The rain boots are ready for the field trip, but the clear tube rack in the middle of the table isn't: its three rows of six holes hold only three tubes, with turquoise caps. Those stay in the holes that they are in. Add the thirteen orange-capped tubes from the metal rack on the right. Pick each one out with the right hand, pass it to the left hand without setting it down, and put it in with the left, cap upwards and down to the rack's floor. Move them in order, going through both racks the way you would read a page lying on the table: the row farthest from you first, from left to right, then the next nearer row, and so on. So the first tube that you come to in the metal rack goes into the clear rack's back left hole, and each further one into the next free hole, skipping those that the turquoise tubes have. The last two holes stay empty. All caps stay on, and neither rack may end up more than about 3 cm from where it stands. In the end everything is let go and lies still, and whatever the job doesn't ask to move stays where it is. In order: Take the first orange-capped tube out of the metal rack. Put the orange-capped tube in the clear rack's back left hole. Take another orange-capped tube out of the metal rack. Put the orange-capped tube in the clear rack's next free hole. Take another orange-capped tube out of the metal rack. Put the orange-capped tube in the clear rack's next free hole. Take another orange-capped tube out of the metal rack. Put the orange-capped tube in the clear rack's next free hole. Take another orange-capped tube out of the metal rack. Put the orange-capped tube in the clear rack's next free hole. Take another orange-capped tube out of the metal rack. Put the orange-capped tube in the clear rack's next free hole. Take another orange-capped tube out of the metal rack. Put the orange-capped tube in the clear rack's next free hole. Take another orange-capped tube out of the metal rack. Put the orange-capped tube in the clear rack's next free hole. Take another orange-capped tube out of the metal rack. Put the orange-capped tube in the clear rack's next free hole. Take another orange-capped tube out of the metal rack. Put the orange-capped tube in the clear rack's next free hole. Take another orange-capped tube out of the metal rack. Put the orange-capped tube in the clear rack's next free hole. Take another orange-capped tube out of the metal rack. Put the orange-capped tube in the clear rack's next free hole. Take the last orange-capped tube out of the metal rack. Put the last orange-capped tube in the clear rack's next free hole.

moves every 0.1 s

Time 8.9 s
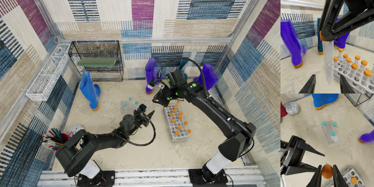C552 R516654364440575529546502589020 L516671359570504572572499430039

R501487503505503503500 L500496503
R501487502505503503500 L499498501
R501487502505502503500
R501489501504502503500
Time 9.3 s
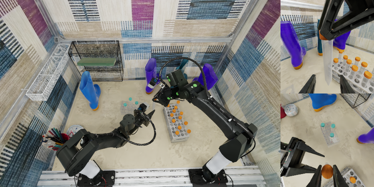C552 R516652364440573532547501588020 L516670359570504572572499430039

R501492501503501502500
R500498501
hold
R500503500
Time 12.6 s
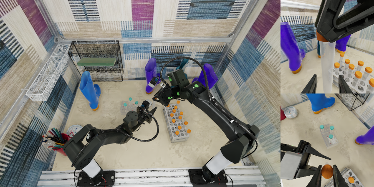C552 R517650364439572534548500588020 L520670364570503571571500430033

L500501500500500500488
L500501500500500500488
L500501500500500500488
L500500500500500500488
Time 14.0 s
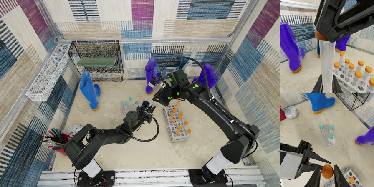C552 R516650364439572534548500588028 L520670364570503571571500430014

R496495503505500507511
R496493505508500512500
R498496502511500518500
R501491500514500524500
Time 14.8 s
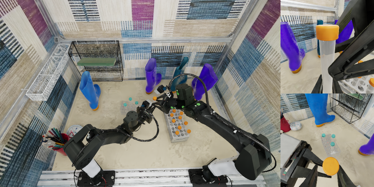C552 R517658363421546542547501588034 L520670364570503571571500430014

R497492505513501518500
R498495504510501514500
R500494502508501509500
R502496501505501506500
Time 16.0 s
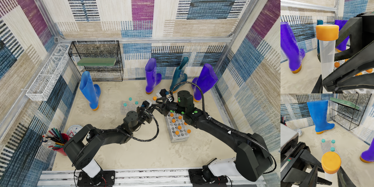C552 R516661363417532545548500588034 L520670364570503571571500430014

R502495501
R501498501
R501502501
R501503501
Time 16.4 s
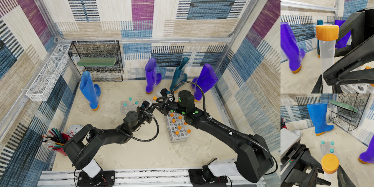C552 R516659364417531546548500588034 L520670364570503571571500430014

R500502501
R500501500
hold
R500501500500500499494
R500501500500499499494
R500501500500499499488
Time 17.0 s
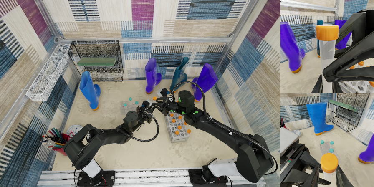C552 R516659364417531547549499587027 L520670364570503571571500430014

R500501500499499499488
R499501499499499499488
R499500499500499500489
R498499499500499500491
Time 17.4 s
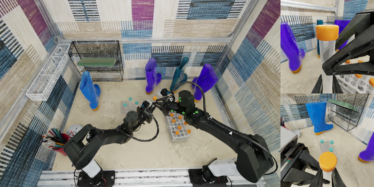C552 R517660364417532547549500587014 L520670364570503571571500430014

R498499499500499500492
R498499499500499500495
R498499500501499500495
R499499500501499500504
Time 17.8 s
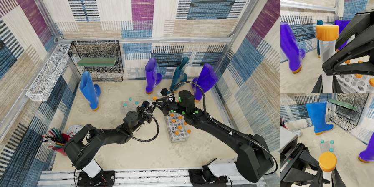C552 R517660364417532547549500587014 L520670364570503571571500430014

hold
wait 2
R499500500501499500506 L500500500500500500517
L500500500500500500517
L491508491497500502512
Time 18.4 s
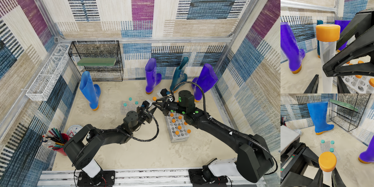C552 R516660363417531545547499588014 L520670364570503571571500430029

L483516482494500505500
L478500476488500511500
L478477476484499515500
L485455484479499519500
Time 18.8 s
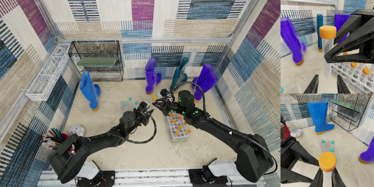C552 R516660363417532545547499588014 L515664358570513571571500430030

L492456490474499524500
L501479498470500528500
L505504501467500531500
L508524505473500525500
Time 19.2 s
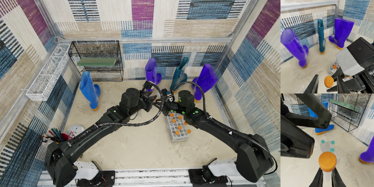C552 R516660363416531545547499588014 L518641363566533567571500430030

L508533505482500517500
L503536500488499511500
L503523499493499507500
L502507499498499503500
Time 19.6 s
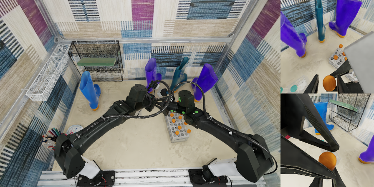C552 R516660364417531546548499588014 L519651364561549562572500430030

L501498499
L501496498
L501495498
L501495497
L501495497
L501496497
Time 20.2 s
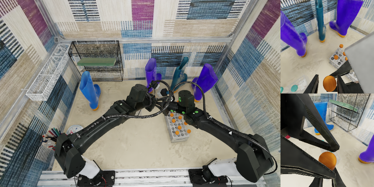C552 R516660364417531546548499588014 L520651364560549563572500431030

L501497498
L500499498
hold
hold
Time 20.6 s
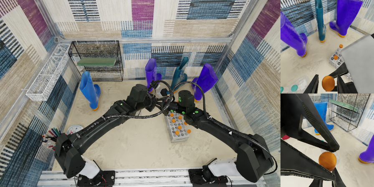C552 R516660364417531546548499588014 L520650364560549563572501431030

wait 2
R500500499499500500504 L499499500500500500494
L499499500500500500494
L499499500500500500488
L500499500500500499488
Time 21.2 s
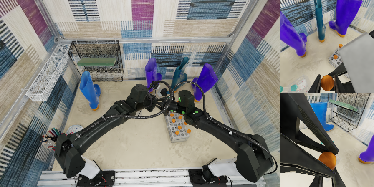C552 R516660364417531546548499588014 L520651364560550563572501430021

L499499501500500499488
L499499500500500499489
L500499500500500499494
L500499499500501500494
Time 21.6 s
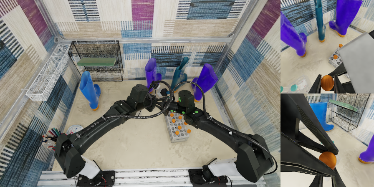C552 R516660364417531546548499588014 L520651364560550563572501430020

L500499500500500499494
L500499500500500500504
hold
hold
R500500500500500500519
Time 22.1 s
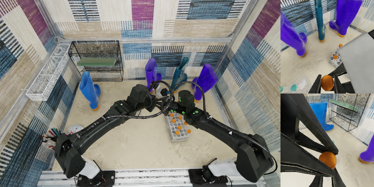C552 R516660364417531546548500588017 L520651364560550563572501430020

R501500500500500500519
R509500496501500500512 L492499504
R517500492 L484499509
R534504494 L468501518
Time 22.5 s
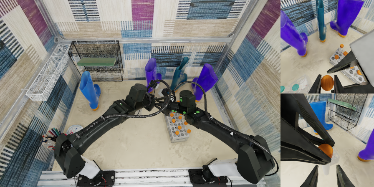C552 R520660364418532547550500587032 L517650365560549563573500432020

R546510496 L456504524
R553519508501497499500 L449510527500503502500
R552525516500495498500 L448516527500505503500
R550528520501493498500 L450519526499507503500
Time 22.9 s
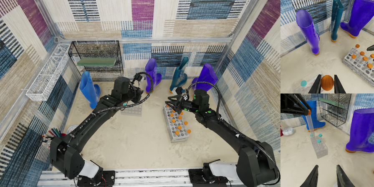C552 R539663370421532552555500584032 L498649377556548567576500436020

R548532521500492499500 L451519526499508502500
R546529520501491500500 L452520527499508502500
R546523521503491500500 L453523529498509502500
R538520515505490501500 L461521526498509502500
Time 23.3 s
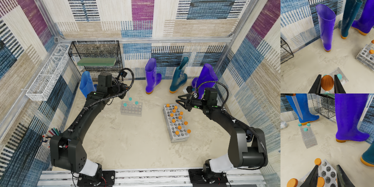C552 R558674380421534551555502583032 L479653388556549567577501436020

R530520510505491501500 L469515521499509501500
R517517501504491501500 L482510513500509501500
R510513498503492501500 L490508508500508500500
R503505496503493501500 L497508504499507500500
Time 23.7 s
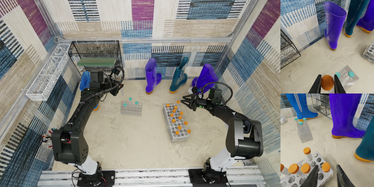C552 R566679383420534549552500585032 L471654393558549566575502433020

R499502496502494501500 L500509502499505500500
R497502495501495502500 L502509501498504500500
R498502496501496502500 L501509502498503500500
R498503496500497502500 L501509502498503500500
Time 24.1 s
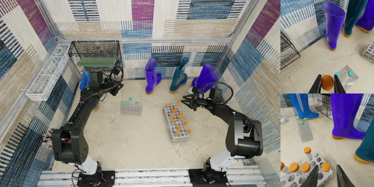C552 R566679383419533548550499586032 L471654393559549565573502432020

R498503496500497502500 L501509502498503500500
R499503497 L500509502498502500500
R499503498 L500506501
R500502498
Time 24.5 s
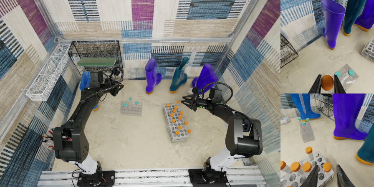C552 R565679382417532546548499588032 L471657393560550563572501431020

R500501499
R500501499
hold
hold
R500502499
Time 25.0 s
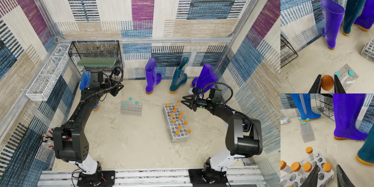C552 R565679382417531546548499588032 L471657393560550562572501430020

hold
hold
hold
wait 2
R501509502501500499500 L499511503502500500509
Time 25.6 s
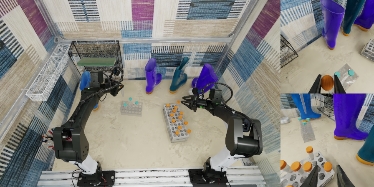C552 R565679382417531546548499588032 L471657393560550562572501430020

R501518503503500499500 L499523505503500499500
R501528503 L499537505
R501533502 L499544503
R501529503 L500536503502500500500
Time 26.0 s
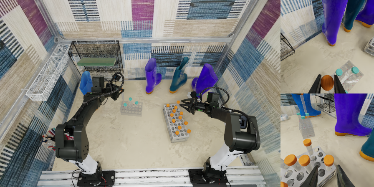C552 R565689381417532545548500588032 L471668393560550562572500431020

R501525504503500499500 L500527503
R501520505503501499500 L501520504504500500500
R500517504 L501519504504500500500
R498511505501501500500 L500524503
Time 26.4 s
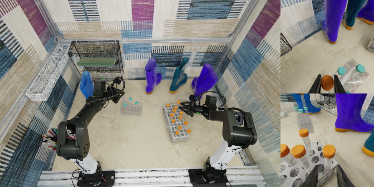C552 R565696381417531546548499588032 L471675394560549563572500431020

R496507507 L500527502
R493503508 L500527501
R491502508 L500523501
R490501508 L500518502
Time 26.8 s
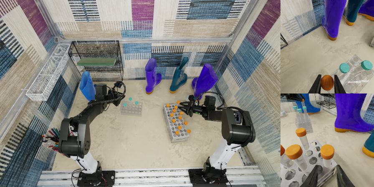C552 R564697382417530546548499588032 L471683394560550563572500431020

R491501507 L500514501502500500500
R494502506 L500512500
R495501506 L500512499500500500500
R495502506 L500513498
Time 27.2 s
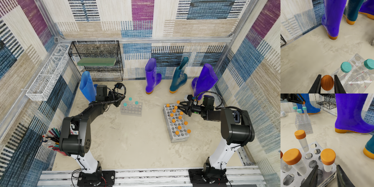C552 R563697383417530546548499588032 L471686394560549563572501431020

R494502505 L500515498
R494502505 L500515497
R495502505 L500512497
R497502505 L500508497
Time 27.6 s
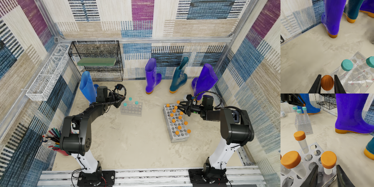C552 R562697383417530546548499588032 L471688394560550563572500431020

R498502504 L500506498
R498502504 L500506498
R498502504 L500507497
R498501504 L500507497
